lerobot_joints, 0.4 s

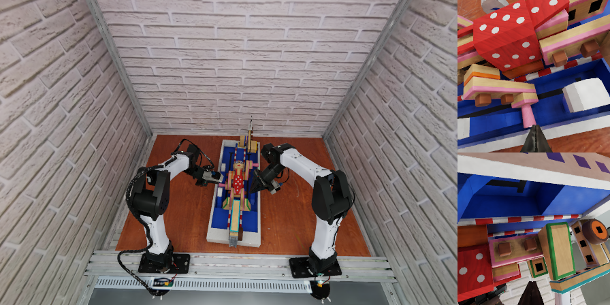R joints 20 113 91 -75 -45 100, 267 -52 142, -38 61 -69, -92 -29 25, 0. L joints -12 109 74 -48 47 98, 335 112 92, -7 -73 -68, -93 29 -22, 0. Camera -118 50 890, 63 1 -78, 2 -100 1
{"right_j1.pos": 20.4, "right_j2.pos": 112.7, "right_j3.pos": 91.2, "right_j4.pos": -75.5, "right_j5.pos": -45.0, "right_j6.pos": 100.3, "right_grip.pos": 0, "left_j1.pos": -11.6, "left_j2.pos": 109.2, "left_j3.pos": 74.4, "left_j4.pos": -47.8, "left_j5.pos": 46.7, "left_j6.pos": 98.1, "left_grip.pos": 0}

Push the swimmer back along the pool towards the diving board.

{"right_j1.pos": 21.8, "right_j2.pos": 110.8, "right_j3.pos": 88.6, "right_j4.pos": -71.2, "right_j5.pos": -45.7, "right_j6.pos": 102.9, "right_grip.pos": 0, "left_j1.pos": -11.8, "left_j2.pos": 108.4, "left_j3.pos": 74.7, "left_j4.pos": -47.9, "left_j5.pos": 47.6, "left_j6.pos": 98.4, "left_grip.pos": 0}
